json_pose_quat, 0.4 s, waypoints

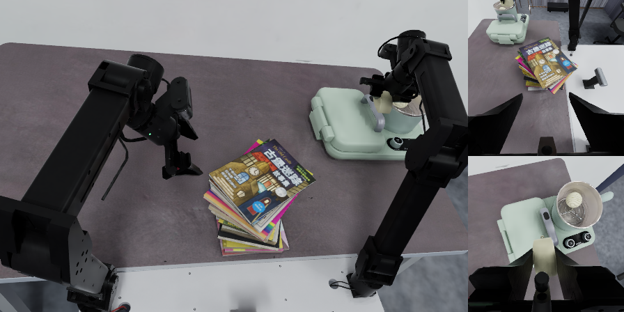R 441 -439 213, 38 -23 -89, -34 -94 10, 33. L 206 111 260, 0 -70 -72, -100 -1 1, 88. Camera -251 201 839, 60 -23 -77, -14 -97 18
{"right": {"position": [0.441, -0.439, 0.213], "rotation": [0.087, 0.960, -0.156, 0.215], "gripper": 0.033}, "left": {"position": [0.206, 0.111, 0.260], "rotation": [0.269, 0.659, -0.651, 0.264], "gripper": 0.088}}

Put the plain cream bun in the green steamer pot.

{"right": {"position": [0.512, -0.587, 0.198], "rotation": [0.083, 0.910, -0.236, 0.330], "gripper": 0.031}, "left": {"position": [0.205, 0.111, 0.261], "rotation": [0.270, 0.658, -0.651, 0.264]}}
